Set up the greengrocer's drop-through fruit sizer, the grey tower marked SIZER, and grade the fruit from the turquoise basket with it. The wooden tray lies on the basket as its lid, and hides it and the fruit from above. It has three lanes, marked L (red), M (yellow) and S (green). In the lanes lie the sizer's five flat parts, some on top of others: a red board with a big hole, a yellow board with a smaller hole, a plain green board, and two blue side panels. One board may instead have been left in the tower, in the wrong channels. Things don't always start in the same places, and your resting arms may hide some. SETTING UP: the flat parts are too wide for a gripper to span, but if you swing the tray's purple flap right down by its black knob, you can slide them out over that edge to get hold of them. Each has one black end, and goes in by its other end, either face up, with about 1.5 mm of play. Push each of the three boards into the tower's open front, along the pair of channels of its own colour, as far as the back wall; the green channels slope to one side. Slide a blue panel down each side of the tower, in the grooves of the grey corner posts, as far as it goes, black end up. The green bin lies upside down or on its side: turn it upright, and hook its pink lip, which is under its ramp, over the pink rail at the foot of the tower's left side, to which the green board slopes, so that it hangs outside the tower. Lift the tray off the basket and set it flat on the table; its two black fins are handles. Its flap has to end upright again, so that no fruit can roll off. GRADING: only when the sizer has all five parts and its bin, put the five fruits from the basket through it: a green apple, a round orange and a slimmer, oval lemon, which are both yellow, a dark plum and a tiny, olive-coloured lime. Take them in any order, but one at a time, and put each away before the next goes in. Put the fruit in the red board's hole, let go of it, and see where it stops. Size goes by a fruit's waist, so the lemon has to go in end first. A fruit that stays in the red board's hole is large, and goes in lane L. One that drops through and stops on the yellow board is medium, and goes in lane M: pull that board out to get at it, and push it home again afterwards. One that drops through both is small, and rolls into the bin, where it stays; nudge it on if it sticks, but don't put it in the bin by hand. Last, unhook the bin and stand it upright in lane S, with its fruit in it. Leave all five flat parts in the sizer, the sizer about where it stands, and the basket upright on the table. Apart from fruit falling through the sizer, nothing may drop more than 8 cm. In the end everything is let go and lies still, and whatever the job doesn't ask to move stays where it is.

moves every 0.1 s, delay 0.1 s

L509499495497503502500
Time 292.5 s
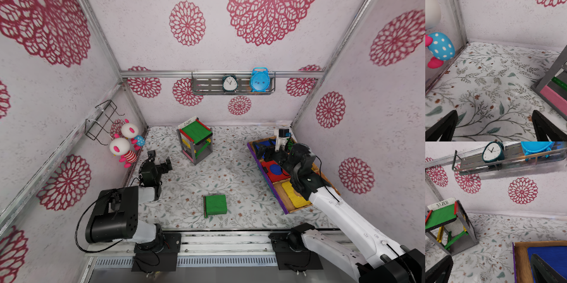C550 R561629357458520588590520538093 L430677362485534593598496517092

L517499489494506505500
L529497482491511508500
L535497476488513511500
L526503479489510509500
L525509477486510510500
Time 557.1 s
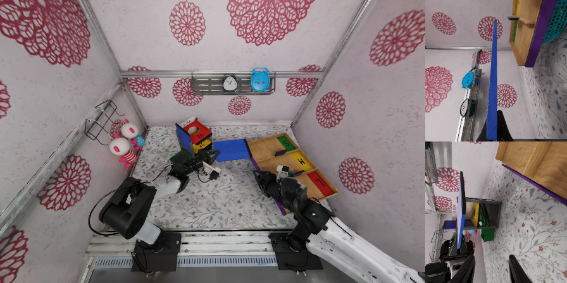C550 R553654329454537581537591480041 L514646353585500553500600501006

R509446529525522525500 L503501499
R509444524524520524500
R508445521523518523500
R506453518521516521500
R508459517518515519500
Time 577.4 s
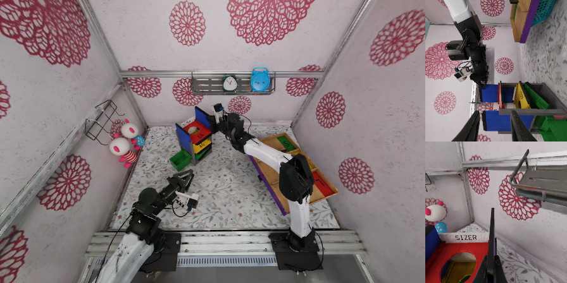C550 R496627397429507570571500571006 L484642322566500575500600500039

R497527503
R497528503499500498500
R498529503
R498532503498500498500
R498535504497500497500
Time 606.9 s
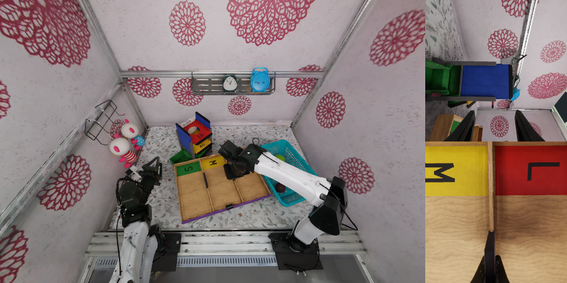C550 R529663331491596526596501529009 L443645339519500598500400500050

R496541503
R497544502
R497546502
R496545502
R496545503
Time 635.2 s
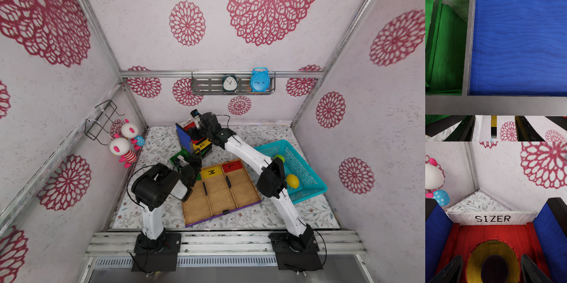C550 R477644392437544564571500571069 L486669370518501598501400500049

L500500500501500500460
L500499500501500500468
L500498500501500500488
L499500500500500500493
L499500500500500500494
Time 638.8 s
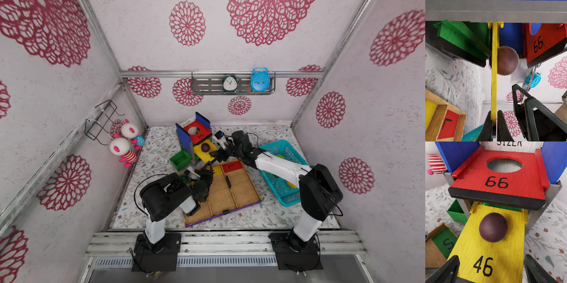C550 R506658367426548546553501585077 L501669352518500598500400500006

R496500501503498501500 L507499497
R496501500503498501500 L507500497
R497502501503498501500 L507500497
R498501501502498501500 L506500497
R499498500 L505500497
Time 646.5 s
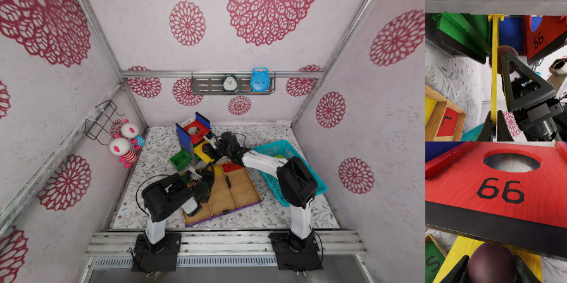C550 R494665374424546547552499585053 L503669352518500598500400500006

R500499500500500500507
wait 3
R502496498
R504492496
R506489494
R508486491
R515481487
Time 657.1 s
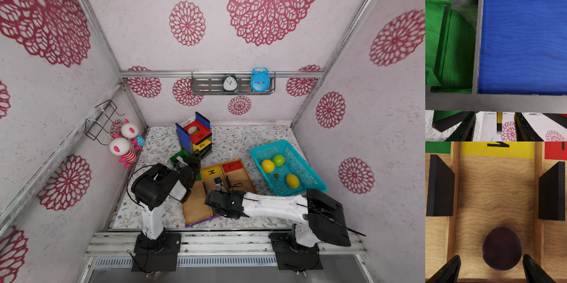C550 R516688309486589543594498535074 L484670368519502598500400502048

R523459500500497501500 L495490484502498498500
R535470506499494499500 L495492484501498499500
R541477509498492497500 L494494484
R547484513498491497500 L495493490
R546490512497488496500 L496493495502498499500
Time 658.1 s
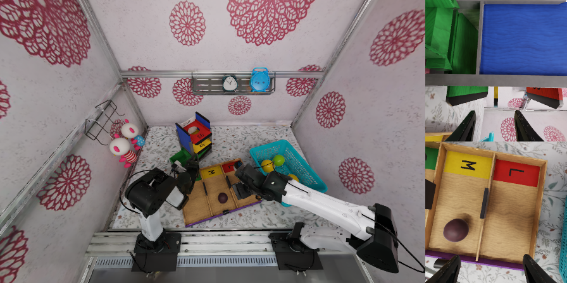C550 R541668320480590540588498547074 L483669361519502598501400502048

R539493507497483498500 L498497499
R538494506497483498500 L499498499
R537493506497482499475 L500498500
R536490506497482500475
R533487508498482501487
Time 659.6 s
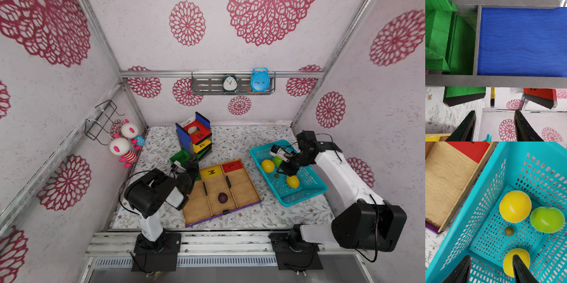C550 R592664341476595522562498578050 L483668361517501598499400501048

R526515509500484503500
R523516508500486503500
R513510505501489503500
R504510503502492504500
R498511501503495504500
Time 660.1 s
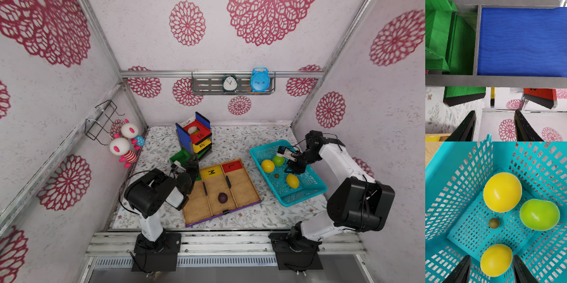C550 R603671345474595515551500586050 L483668361517501598499400501048

R497515500502497504500
R497519497500499505500
R497518497500499505500
R497515498500500505500
R497513498500500505500
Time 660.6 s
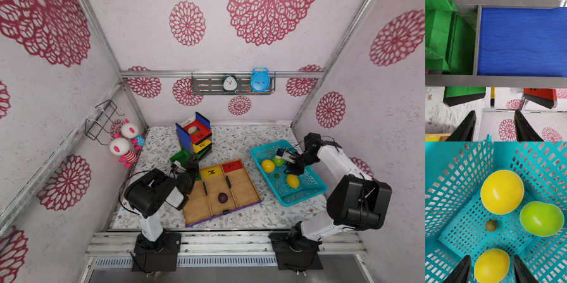C550 R604676346474595516547498588050 L483668361517501598499400501048

R496512497500500505500
R496513496500500505500
R496512495499500505500
R496509495499500505500
R496506495499500505500
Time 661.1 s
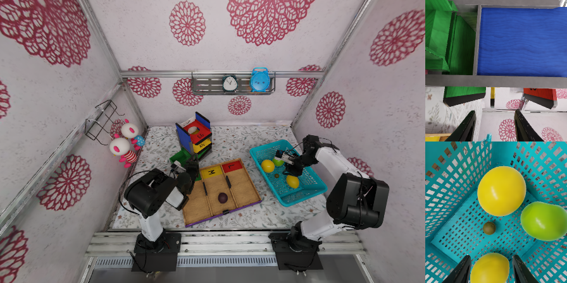C550 R604679347474595517547497588050 L483668361517501598499400501048

R496504494499501505500
R496504494499501505500
R495504493499501505500
R496503494499500504500
R497500497
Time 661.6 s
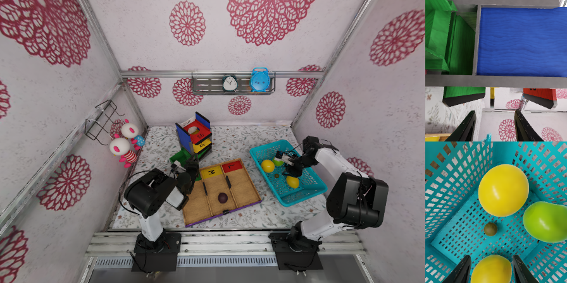C550 R604681346473595517547498588050 L483668361517501598499400501048

R498498500
R499498499
hold
hold
hold
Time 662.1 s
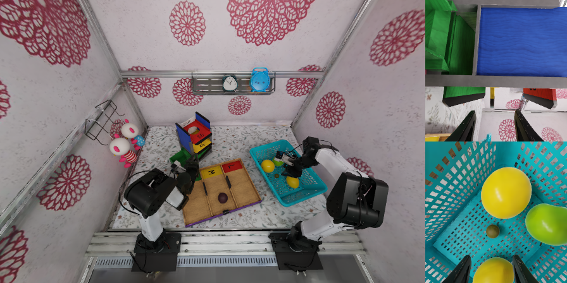C550 R603681346470594516547499588050 L483668361517501598499400501048

R499508500
R497517501
R496524502
R496528506
R497528508
R496527509
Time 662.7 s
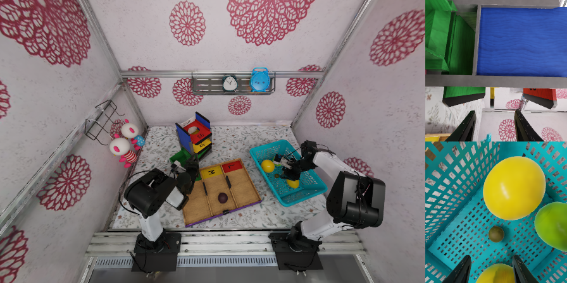C550 R602687345470594516547500588050 L483668361517501598499400501048

R496522509
R497515509
R497513508
R497513506
R497514504
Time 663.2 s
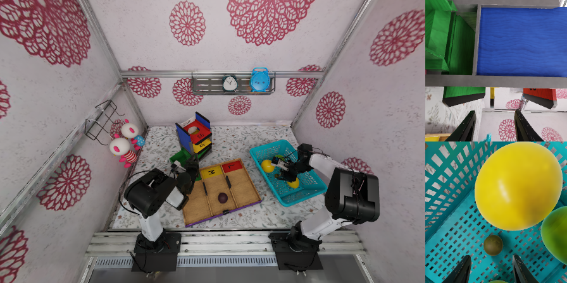C550 R602693346470594517547499588050 L483668361517501598499400501048

R496515503
R496514503
R496514503
R497511503
R497509503
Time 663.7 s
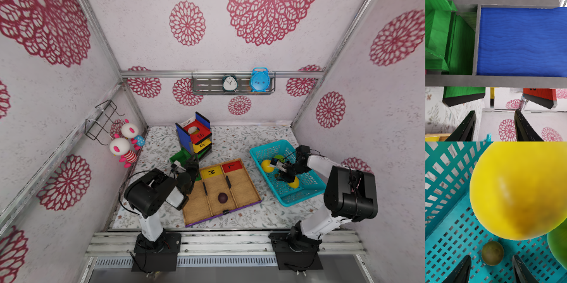C550 R601697346470594517547499588050 L483668361517501598499400501048

R497507503
R497506502
R497506501
R497506501
R498505500
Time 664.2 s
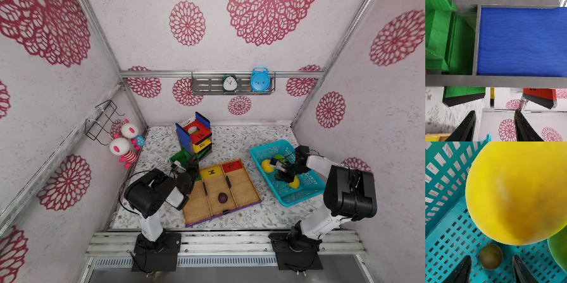C550 R601698347470594517547498588050 L483668361517501598499400501048

R500503500
hold
hold
hold
R501501500499500500495
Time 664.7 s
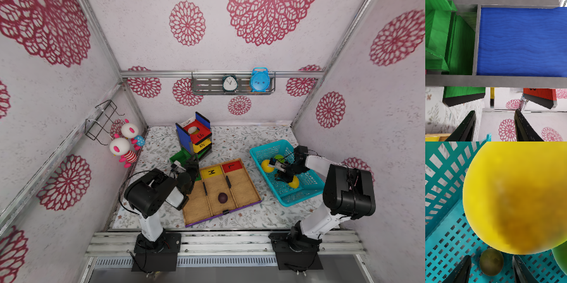C550 R600699347470594517547499588050 L483668361517501598499400501048

R501501500499500500495
R501500500500500499494
R501499500500500499494
R501498501500500499494
R501498501501500500494
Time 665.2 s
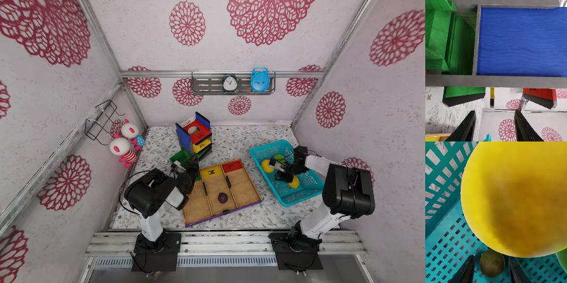C550 R600699347470594516547500588041 L483668361517501598499400501048

R500498501501500500494
R500498501501500500494
R500498501501500500494
R500498501501500500494
R500498501501500500494
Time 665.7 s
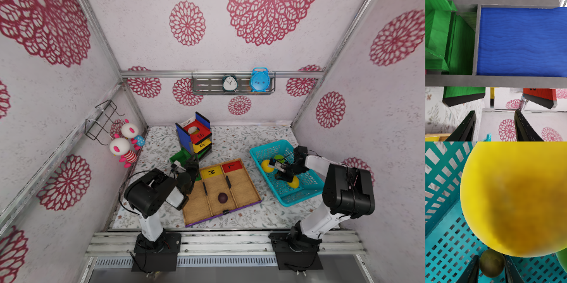C550 R601699347470594516547500588030 L483668361517501598499400501048

R500498501501500500494
R500498501501500500495
R500498501501500500495
R500498500500500500507
R500498501
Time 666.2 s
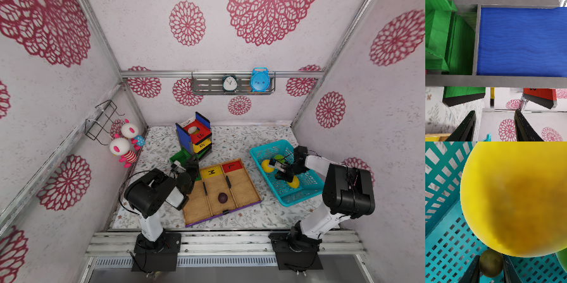C550 R601699347470594516547500588027 L483668361517501598499400501048

R500498501
R500498501
hold
R500498500
R500498501
R500498501
R500498501
hold
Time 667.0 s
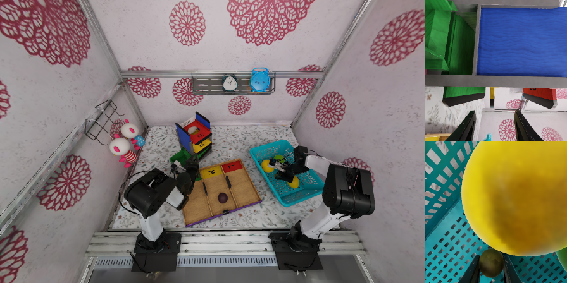C550 R600699347470594516547500588027 L483668361517501598499400501048

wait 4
R501488502503500499500
R501476504505500499500
R501457504504500499500
R501444502
R500438497
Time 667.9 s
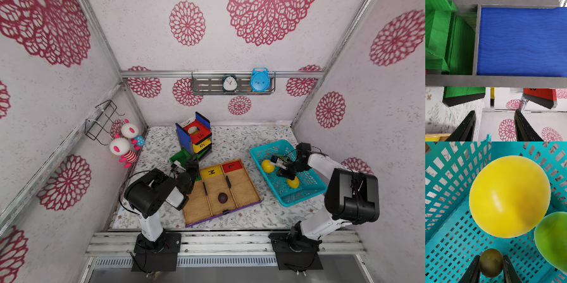C550 R601690349472593521547494588027 L483668361517501598499400501048

R499438490494500501500
R489442487492501504500
R479446488492502506500
R466464489494502508500
R457477491496503510500
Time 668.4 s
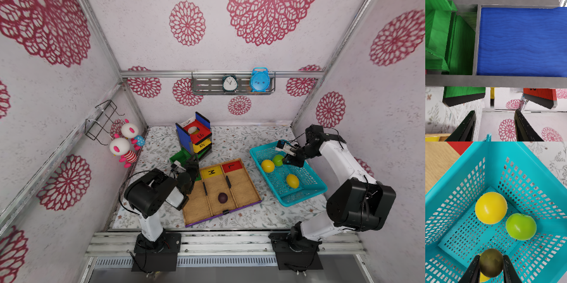C550 R600664352472593525548491587027 L483668361517501598499400501048

R454486496499504511500
R454487503501506512500
R455487508504506512500
R455488512505507512500
R469493511504506510500
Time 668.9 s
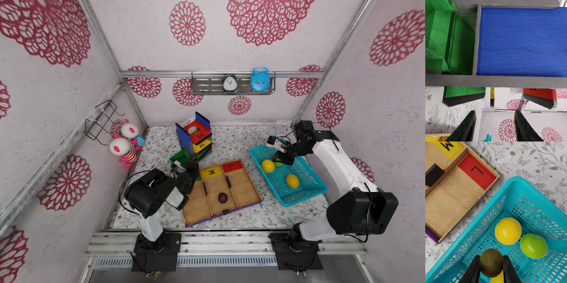C550 R581655350463590525550496586027 L483668361517501598499400501048

R469494512504506510500
R466494513505506510500
R459491514506505510500
R467492512505503508500
R469491514506505509500
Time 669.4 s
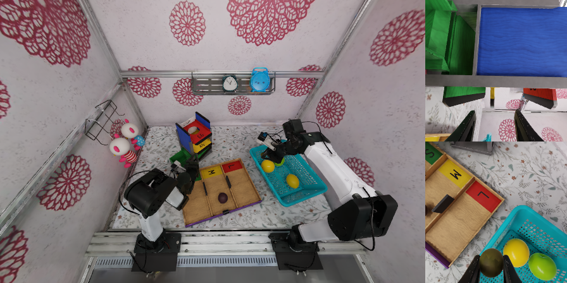C550 R567651352457585531554497584027 L483668361517501598499400501048

R467490516506506510500
R460487517508506510500
R468490514507504508500
R470490516507505508500
R470489518508507508500
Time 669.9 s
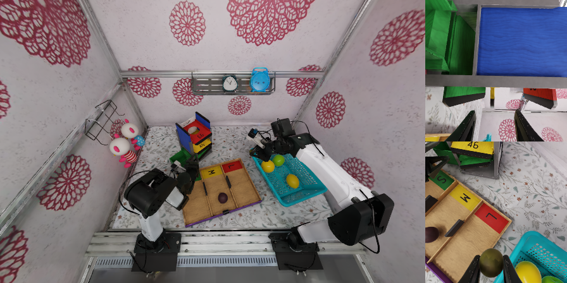C550 R553647354450579536556498583027 L483668361517501598499400501048

R463487520509507508500
R470491517508505507500
R471490519508506507500
R469490522508507508500
R462488524509508508500
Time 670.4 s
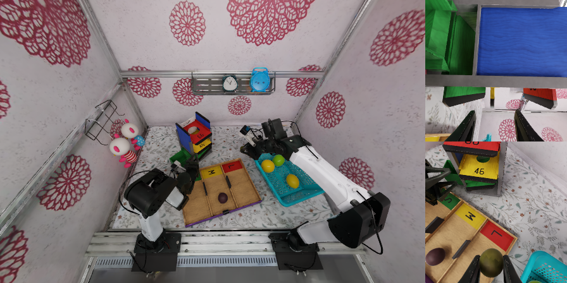C550 R541643355445572543560498580027 L483668361517501598499400501048

R468492521507506507500
R468491524507506507500
R466487527509507508500
R458482529511508510500
R466486524509506508500
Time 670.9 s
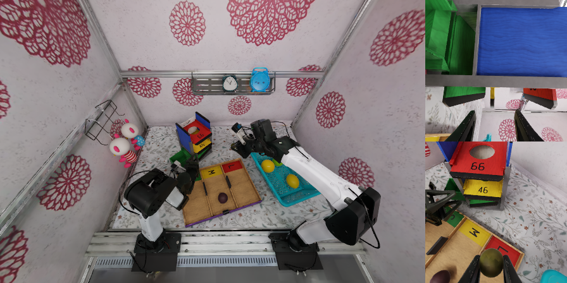C550 R530640357443567548564499577027 L483668361517501598499400501048

R466485524509506509500
R465483526510507509500
R458481528511508510500
R466485524509506509500
R466487527509506508500
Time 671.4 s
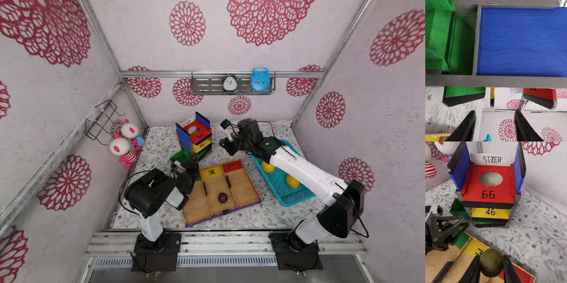C550 R516636360440559554566499575027 L483668361517501598499400501048

R466487531509506508500
R461486535509507509500
R458491537508506508500
R458494539507505507500
R466496538507505505500
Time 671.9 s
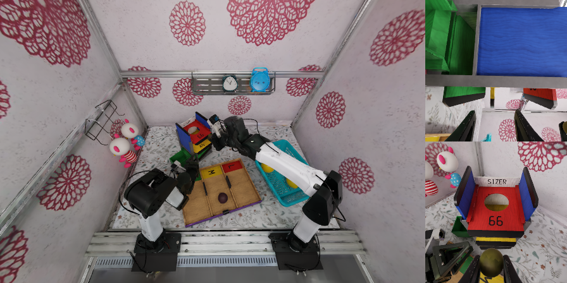C550 R500633367437551559569500573027 L483668361517501598499400501048

R469499540506504504500
R469502541505503503500
R471503538504503503500
R471510537502503501500
R473516536
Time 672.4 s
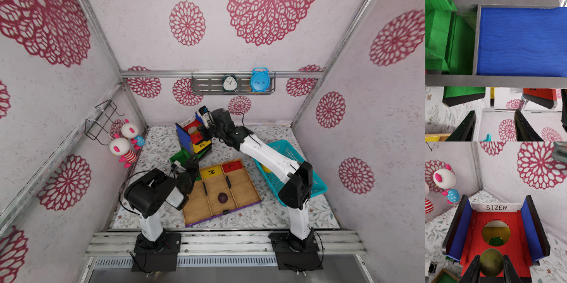C550 R489630379436545562570500572027 L483668361517501598499400501048

R476515531
R482524525
R486530520499502498500
R490526517
R491527515
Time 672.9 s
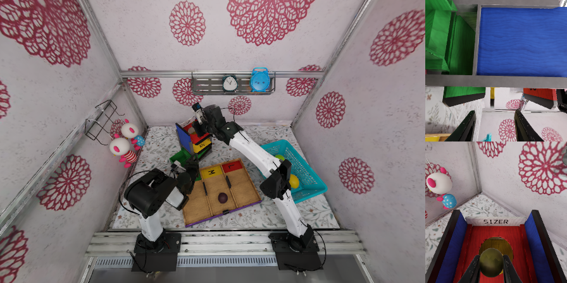C550 R480632387436545562570500571027 L483668361517501598499400501048

R493526514
R492524514
R492524513
R492525514
R492525514502502501500
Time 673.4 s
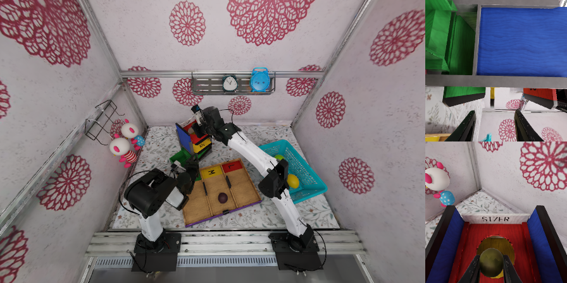C550 R480635388437547562570500571027 L483668361517501598499400501048

R491525514502502501500
R491525515502502501500
R491524515503502501500
R492524514503502501500
R493522513502502501500
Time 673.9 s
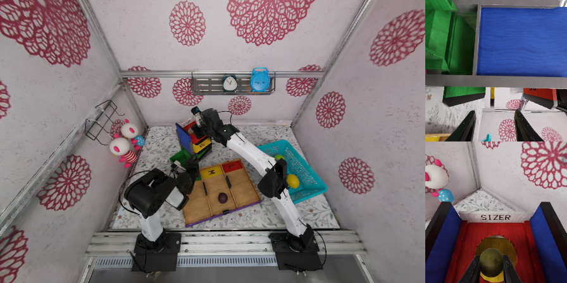C550 R479639389437547562570500571027 L483668361517501598499400501048

R494518512502502501500
R494514512503502501500
R494514512503502501500
R494514512503502501500
R495513511502502501500
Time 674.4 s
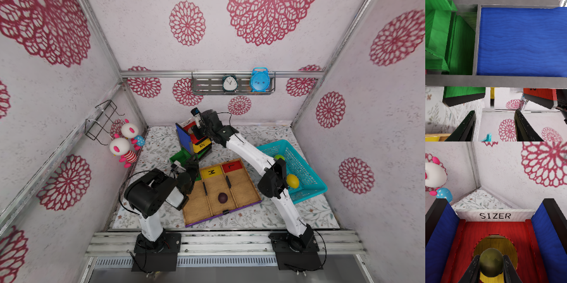C550 R478641390437547562570500571027 L483668361517501598499400501048

R496510508
R498503504
R499496502
R500494500
R500495499
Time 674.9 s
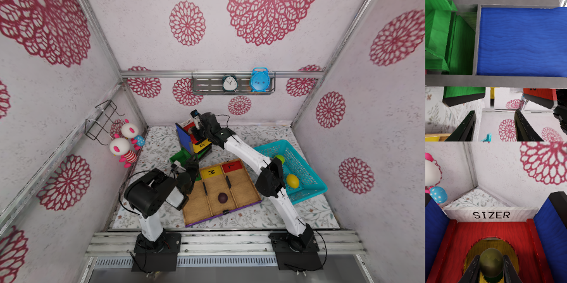C550 R477645392438546563571499570027 L483668361517501598499400501048

R500496499
R500497498
R501497499
R501497499
R501497499
R501497499
R501497499
R501497499
R501497499
R501497499
R500497499
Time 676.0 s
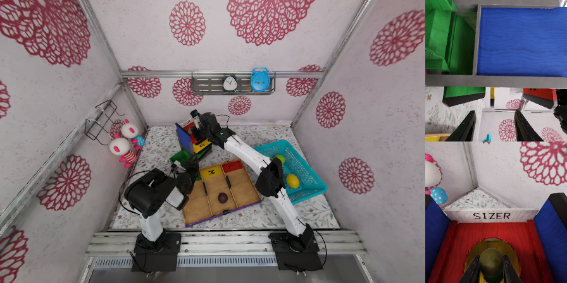C550 R477645392438546564571500570027 L483668361517501598499400501048

R500496500
R500496500
R500496500
R500496500
R500497500
R500497500
R500497500501500501524
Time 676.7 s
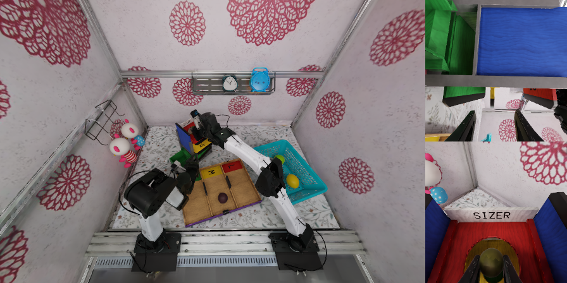C550 R477645392438547563571500570027 L483668361517501598499400501048

R500497500501500501524
R500497500501500501514
R500498500
hold
hold
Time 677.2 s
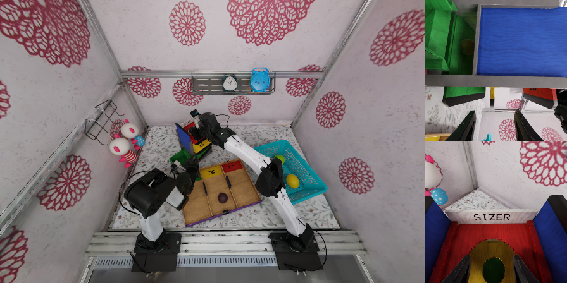C550 R477645392438546564571500570050 L483668361517501598499400501048

hold
R501497499
R501496499
R500497499
hold
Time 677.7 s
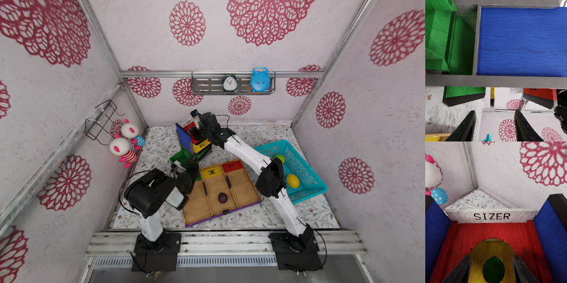C550 R477644392438545564571500570050 L483668361517501598499400501048

hold
R500502500
R500502500
R500502500
R500502500
R500502500
R500502500
R500502500
hold
R500502500
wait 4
R502488498502500501500 L498499499499500502500
R504474496503500503500 L497499499498500503500
R506459494505500504500 L495498498497501504500
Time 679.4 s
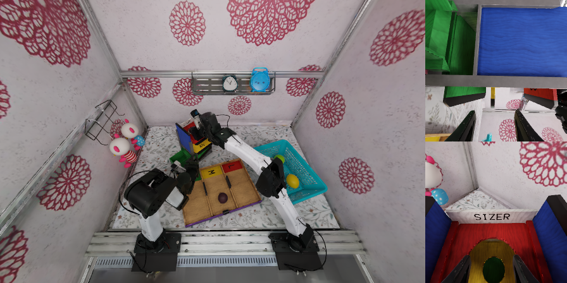C550 R477644392438545564571500570050 L483668361517501598499400501048

R507445492507500506500 L495495497497501504500
R506451493506500505500 L495495497498501504500
R515463484502500502500 L493499497496500505500
R524477476498500498500 L491502496495501507500
R531493469496500496500 L490501496495501507500
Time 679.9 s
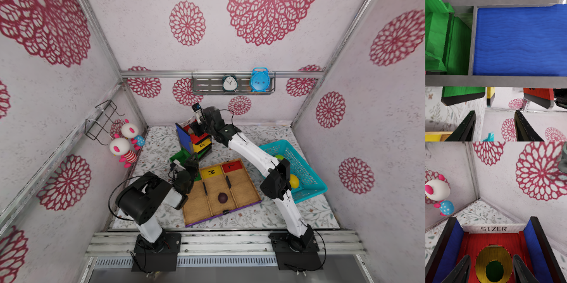C550 R480631388436540566571499570050 L482666361518504598503400504048

R532497467498500497500 L490500496495501507500
R530502468499499499500 L491503496494501507500
R528502472500500500500 L491503495494501507500
R527501474 L491503495494501507500
R526500475501500501500 L491503495494501507500
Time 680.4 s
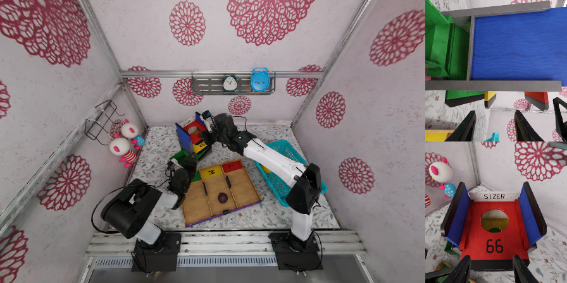C550 R494634374439548563571500570050 L480665360518510598509401508048

R529500478500502499524 L491504495494501507500
R532500482499504498524 L491503496494501507500
R535503485497505497512 L491502496494501506500
R542509489494508494500 L491501496494501506500
R547515493491510491500 L492499497495501506500
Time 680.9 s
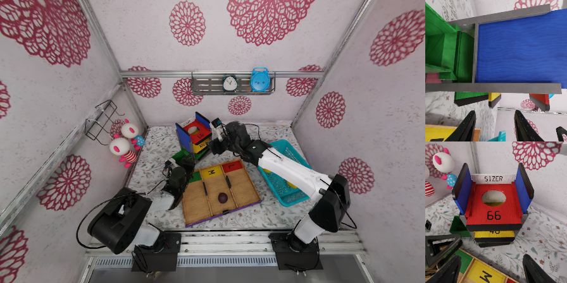C550 R506634363441550563572500569074 L477665358518517597516402514048

R549519494489511489500 L492498498495501506500
R550524492488512488500 L493496499496501506500
R551527490487512487500 L492494499496501506500
R551527489487512487500 L493494499496501506500
R552525489487512486500 L492494499496501506500
